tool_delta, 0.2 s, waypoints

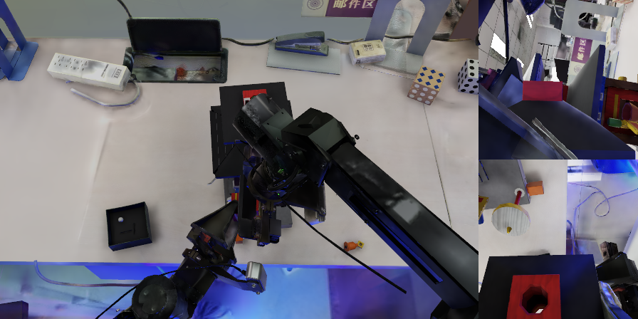R 2 656 274, -35 94 1, -6 -1 -100, 78. L -16 659 267, 54 -7 84, 15 99 -2, 42. Camera 862, -1 88 48, 100 1 0

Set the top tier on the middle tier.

R504499498503502495489 L500500500500500500501
